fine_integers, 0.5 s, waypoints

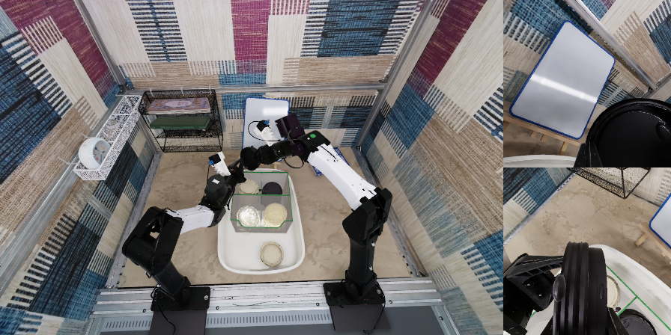R 413 17 299, 35 68 -64, 68 -66 -32, 28. L 430 84 255, 91 -41 7, -36 -69 63, 1. Camera -138 43 891, 64 0 -77, -3 -100 -2
41280,1714,29950,-22884,-7833,-8166,2782,43014,8394,25541,17237,2290,15874,73

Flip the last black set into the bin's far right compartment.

41187,1609,30153,-22838,-7925,-8129,1359,43039,8365,25503,17210,2324,15923,2100
